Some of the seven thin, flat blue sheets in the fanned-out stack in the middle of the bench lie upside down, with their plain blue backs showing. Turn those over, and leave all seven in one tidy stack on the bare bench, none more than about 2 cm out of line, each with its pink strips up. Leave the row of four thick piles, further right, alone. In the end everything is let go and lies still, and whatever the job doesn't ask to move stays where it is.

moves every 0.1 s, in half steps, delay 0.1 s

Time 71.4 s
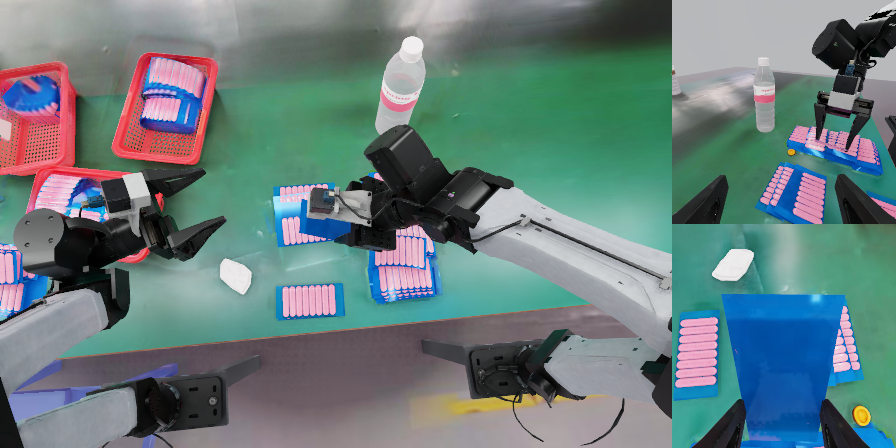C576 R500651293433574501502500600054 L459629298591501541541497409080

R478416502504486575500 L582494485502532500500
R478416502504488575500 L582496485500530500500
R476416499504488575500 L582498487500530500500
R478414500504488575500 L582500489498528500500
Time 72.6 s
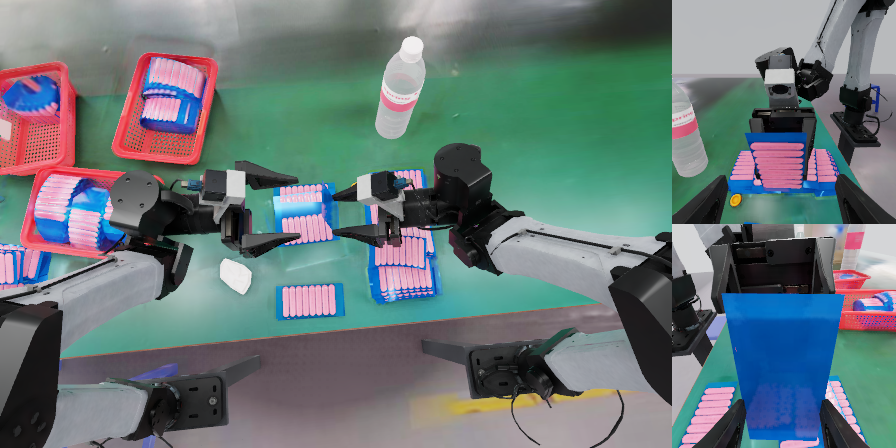C576 R497641295402518496497504600054 L487628293600500507507499400080

R492464495505494527500 L526500505
R494462495505494525500 L524502505
R494462495506494523500 L521504506496500502500
R495464493506494523500 L522504504
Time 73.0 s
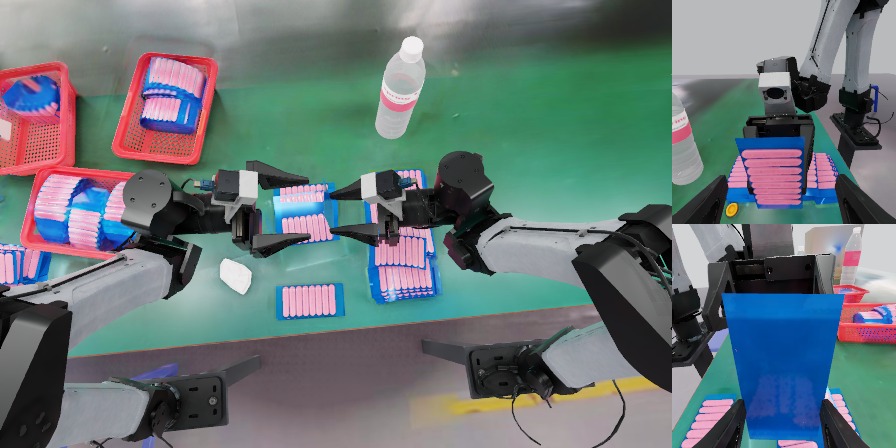C576 R496641295401510495496505600054 L491628293600500506506500400080

R497466494506496521500 L519504506
R497472492506496517500 L514504503
R499470492507496513500 L510506503
R499472494507496509500 L506504505
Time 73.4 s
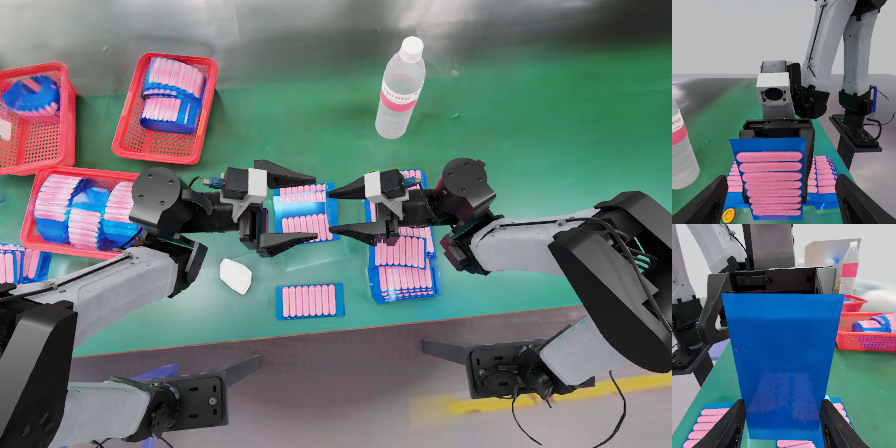C576 R496639295400504496496504600054 L493628294600501505505499400080

R499478494505496507500 L506504503
R499480492503496506500 L506504503
R499480492503496506500 L506504501
R499480492503496506500 L506504501
